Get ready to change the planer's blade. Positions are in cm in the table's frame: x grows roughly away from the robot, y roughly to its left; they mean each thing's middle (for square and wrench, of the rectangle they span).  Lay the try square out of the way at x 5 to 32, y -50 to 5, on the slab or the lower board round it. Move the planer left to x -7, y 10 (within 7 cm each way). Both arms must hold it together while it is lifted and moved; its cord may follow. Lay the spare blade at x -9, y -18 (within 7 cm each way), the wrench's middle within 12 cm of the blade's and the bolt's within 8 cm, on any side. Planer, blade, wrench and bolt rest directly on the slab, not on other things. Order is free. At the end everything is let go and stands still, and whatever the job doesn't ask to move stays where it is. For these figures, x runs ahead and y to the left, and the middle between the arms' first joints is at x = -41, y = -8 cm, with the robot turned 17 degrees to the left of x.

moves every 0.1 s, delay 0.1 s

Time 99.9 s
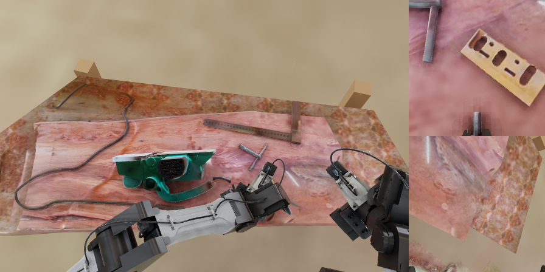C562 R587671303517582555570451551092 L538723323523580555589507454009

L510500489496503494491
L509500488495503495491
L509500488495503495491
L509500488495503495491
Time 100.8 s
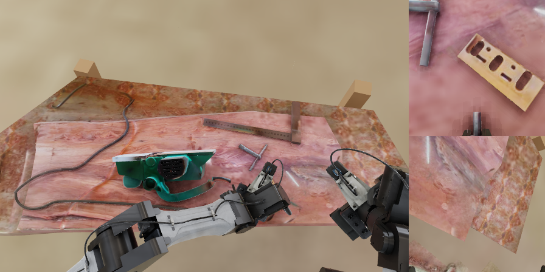C562 R587671303517582555570451551092 L539723323525579556589504455009

L504500491496503499491
L504500491497503499491
L503500492497503499491
L503500493498503500491
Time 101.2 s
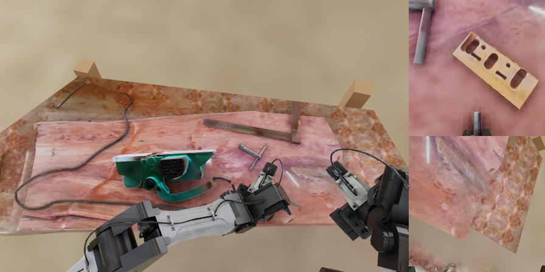C562 R587671303517582555570451551092 L540723322526579555589502454009

L502500494498502500491
L502499494
L502499494
L502499494
L502499494
L502499494
L502499494
L502499494
L502499494
L502499494
L502499494498502500532
L502499494498502500532
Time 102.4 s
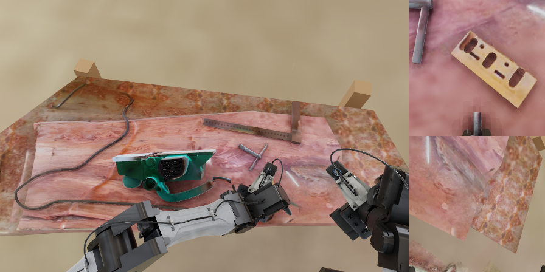C562 R587671303517582555570451551092 L540723322527580554589501454014

L502493494499502500521
L501487497
L501470500
L501453502
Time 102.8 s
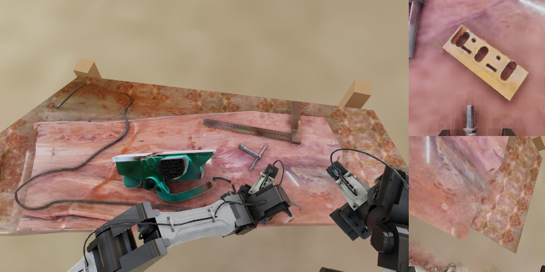C562 R587671303517582555570451551092 L540723319527581551588501452040

L504439506503500497500
L508425513506499494500
L513427518509498490500
L516430523512497487500
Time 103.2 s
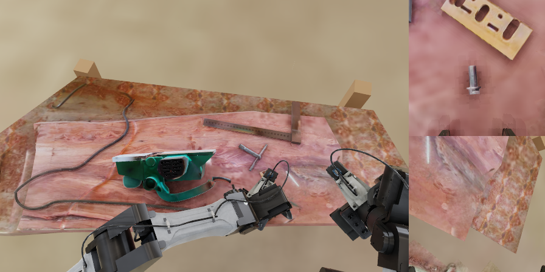C562 R587671303517582555570451551092 L536721314520588542586504449040

L513438523512496488500
L511443522512496490500
L511444522512496490500
L511444522511496490500
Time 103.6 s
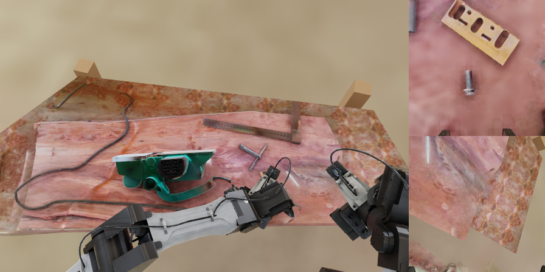C562 R587671303517582555570451551092 L538718314522588543586503449040

L508450521511496491500
L503464517509497494500
L499484512505497498500
L498499507
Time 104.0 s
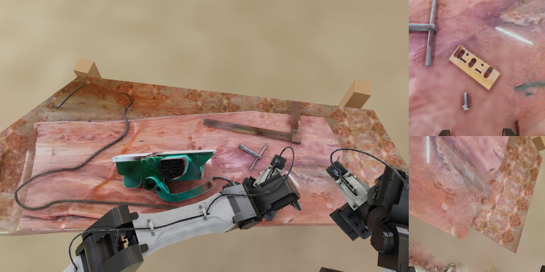C562 R587671303517582555570451551092 L541704318529581550587499451040

L498506504
L498508502
L499508501
L499508500
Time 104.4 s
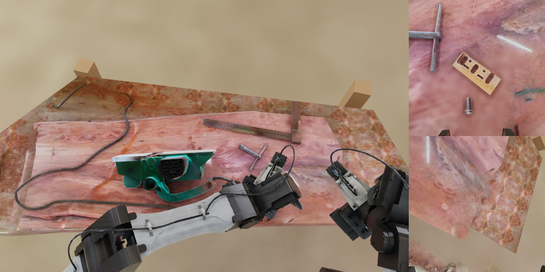C562 R587671303517582555570451551092 L541703319529580552588499452040

L499508500
L499508500
L499508500
L499508500
L499507500
L500506499
L500503499
hold
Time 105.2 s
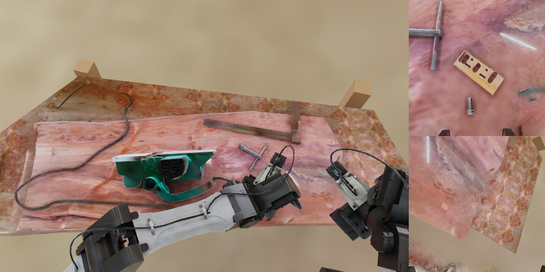C562 R587671303517582555570451551092 L541704319528581552588500452040

hold
hold
hold
hold
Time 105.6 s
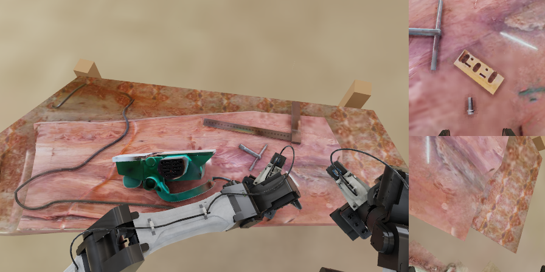C562 R587671303517582555570451551092 L541704319528581552588500452040

hold
hold
hold
hold
